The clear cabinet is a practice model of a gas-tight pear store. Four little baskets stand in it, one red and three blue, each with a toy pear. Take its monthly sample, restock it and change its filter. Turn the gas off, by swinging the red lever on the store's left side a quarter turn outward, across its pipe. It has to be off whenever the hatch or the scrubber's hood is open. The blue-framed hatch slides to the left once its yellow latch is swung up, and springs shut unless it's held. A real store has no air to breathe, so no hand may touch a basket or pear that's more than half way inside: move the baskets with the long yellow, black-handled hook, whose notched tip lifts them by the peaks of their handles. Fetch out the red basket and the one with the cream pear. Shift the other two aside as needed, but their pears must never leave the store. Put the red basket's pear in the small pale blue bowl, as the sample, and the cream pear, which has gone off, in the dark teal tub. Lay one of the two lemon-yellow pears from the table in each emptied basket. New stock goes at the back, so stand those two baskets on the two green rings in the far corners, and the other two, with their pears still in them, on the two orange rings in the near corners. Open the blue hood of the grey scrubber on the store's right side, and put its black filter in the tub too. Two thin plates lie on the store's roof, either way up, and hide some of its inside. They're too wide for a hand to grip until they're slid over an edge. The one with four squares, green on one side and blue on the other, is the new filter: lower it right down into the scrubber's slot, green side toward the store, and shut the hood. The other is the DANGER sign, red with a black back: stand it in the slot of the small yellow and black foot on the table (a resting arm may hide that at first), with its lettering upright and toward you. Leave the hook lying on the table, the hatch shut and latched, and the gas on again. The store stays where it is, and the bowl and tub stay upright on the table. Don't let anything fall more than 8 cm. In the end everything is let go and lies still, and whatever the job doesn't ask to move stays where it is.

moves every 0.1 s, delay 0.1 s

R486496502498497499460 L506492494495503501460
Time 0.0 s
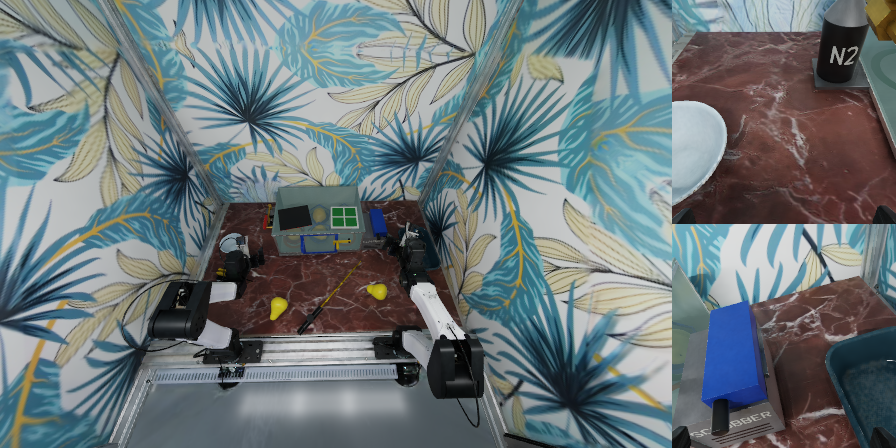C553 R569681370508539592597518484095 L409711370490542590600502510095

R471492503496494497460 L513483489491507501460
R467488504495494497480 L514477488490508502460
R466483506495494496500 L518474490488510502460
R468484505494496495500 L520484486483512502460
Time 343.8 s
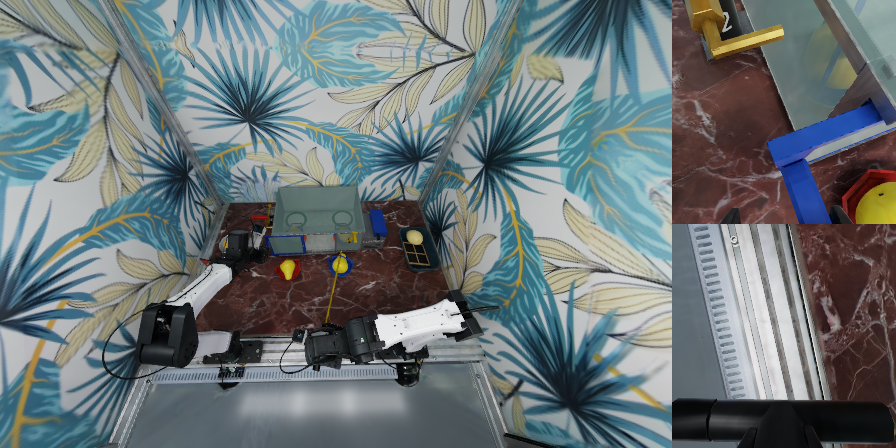C553 R493688271461592510517496598024 L428701365521571567596499471048

R498491490498479501490
R497491502498481502490
R495491511498484502490
R493492521499488503490
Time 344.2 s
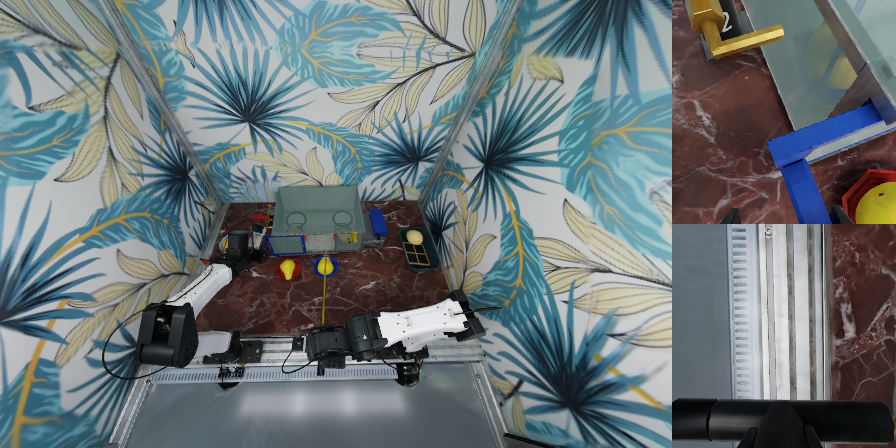C553 R493687270461592502500498600024 L428701365521571567596499471048

R491493524499491503490
R488497522499493503490
R486500517499494503490
R485503511499494503490
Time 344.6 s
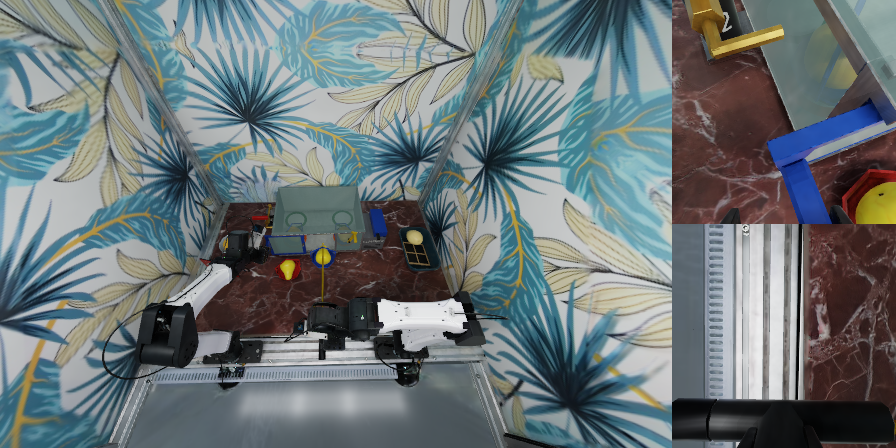C553 R493687280462593501497497600024 L428701365521571567596499471048

R483502508497494505490
R482501508496495506490
R483500505496496506490
R484501500497496505490
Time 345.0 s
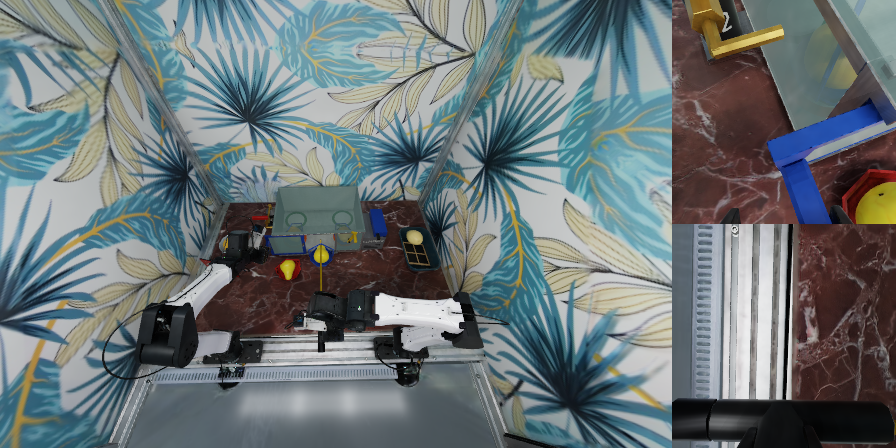C553 R492687284461592500495498600024 L428701365521571567596499471048

R486501497498496504490
R490502497499497502490
R494504498499498501490
R497505499500499499490
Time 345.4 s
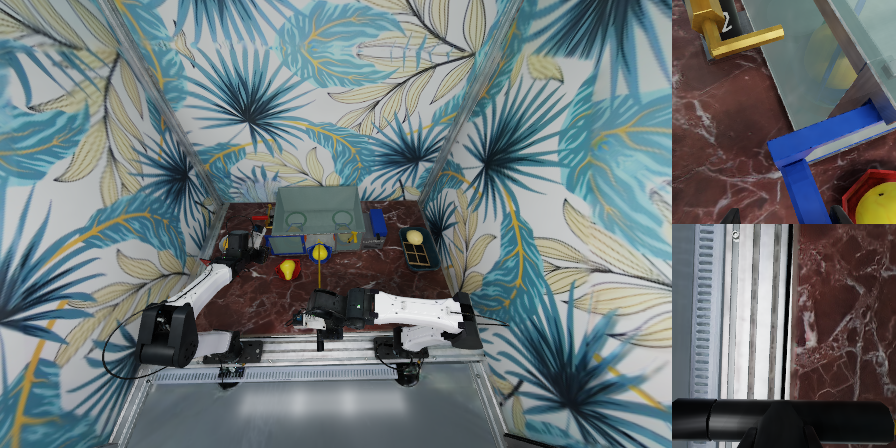C553 R491687285460592499494499600024 L428701365521571567596499471048

R499506499
R502507500501500497490
R501507500
R500506500
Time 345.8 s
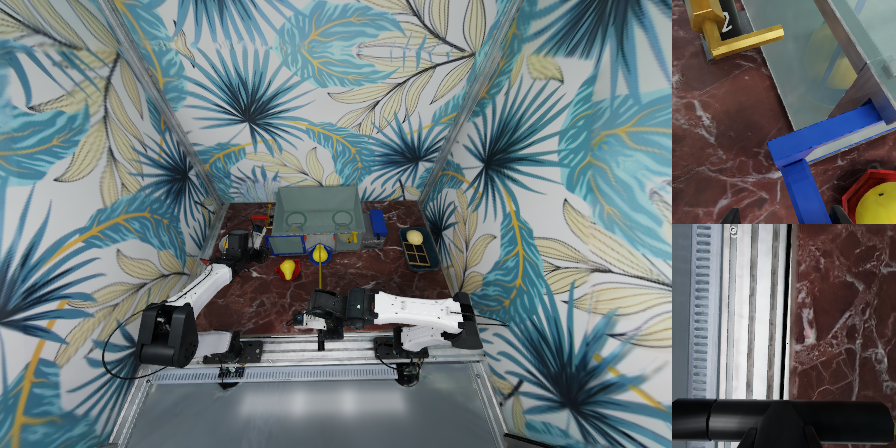C553 R492687285462592500494498600024 L428701365521571567596499471048

R498505499
R497505499
R496504498
R496504498
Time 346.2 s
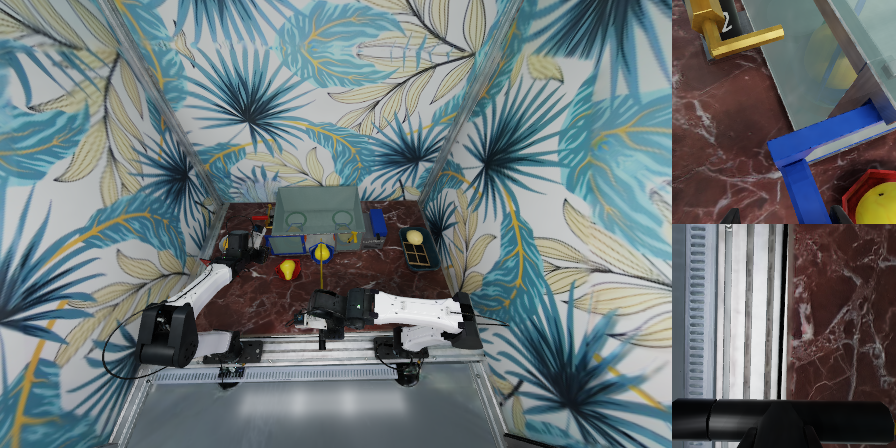C553 R493688286463593501495497600024 L428701365521571567596499471048

R496504498
R496504498
R496504498
R496504498
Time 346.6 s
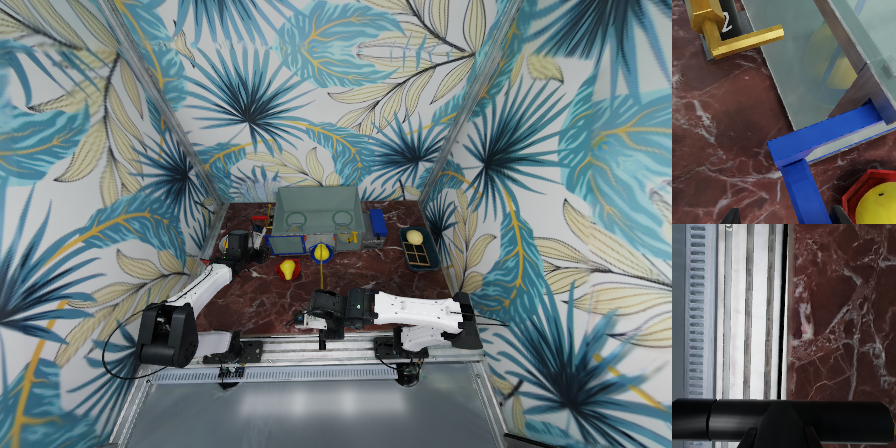C553 R493688286463593501495497600024 L428701365521571567596499471048

R496504498
R496503498
R496502499
R496500499
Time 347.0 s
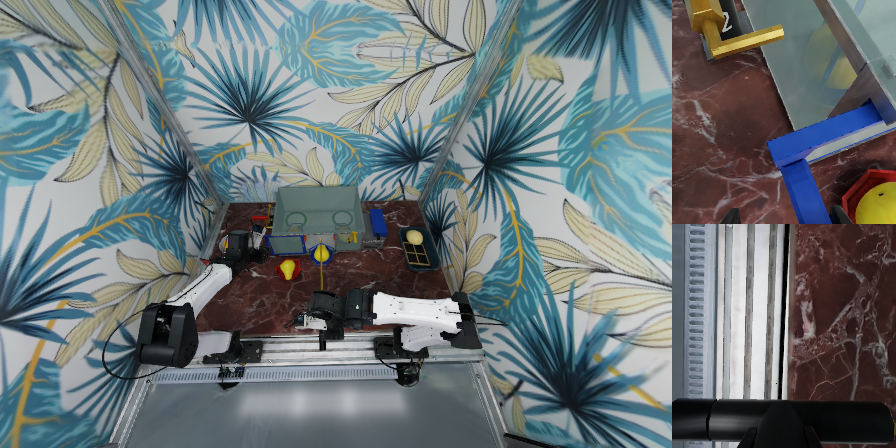C553 R493689285464593500494497600024 L428701365521571567596499471048

R496499499
R497499500
R497499500
R497499499
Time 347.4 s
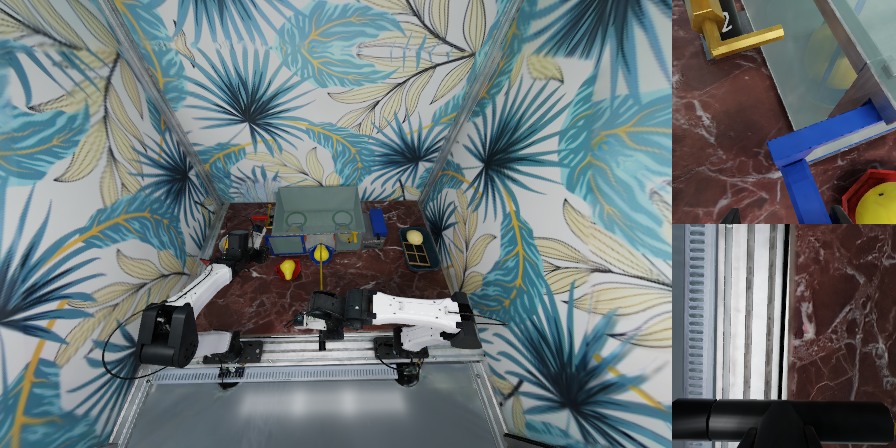C553 R493689285464593500494497600024 L428701365521571567596499471048

R497499499
R497499499
R497499499
R497499499
R497499499
R498499500
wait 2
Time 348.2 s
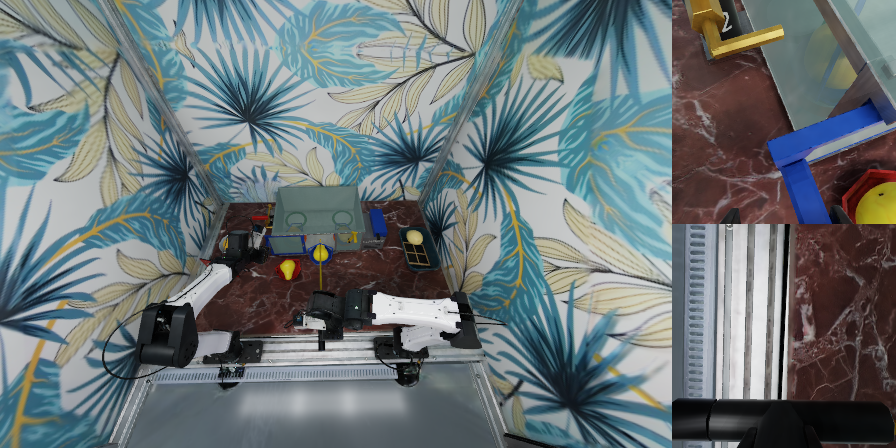C553 R492689285463593500494497600024 L428701365521571567596499471048

hold
R499499503
R499499507
R499499512
R498499517
R495495520500497502490
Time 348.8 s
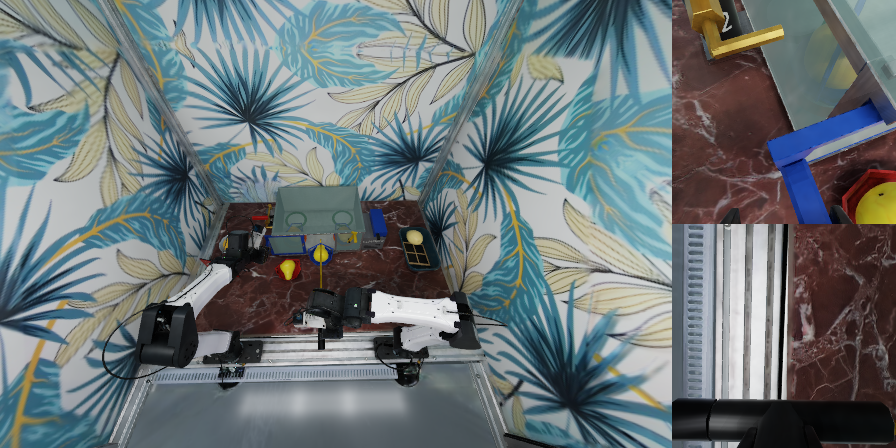C553 R492690287464593500495499600024 L428701365521571567596499471048

R492491522499496504490
R489487525499494505490
R487484527500493507490
R489486529501493506490
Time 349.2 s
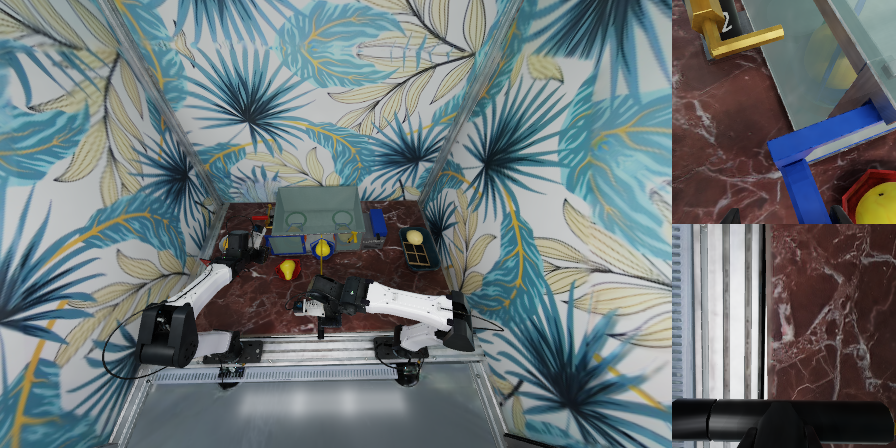C553 R491690295463593499496500600024 L428701365521571567596499471048

R492488529502494504490
R493490532502494504490
R494491535502495503490
R496492529502495503490
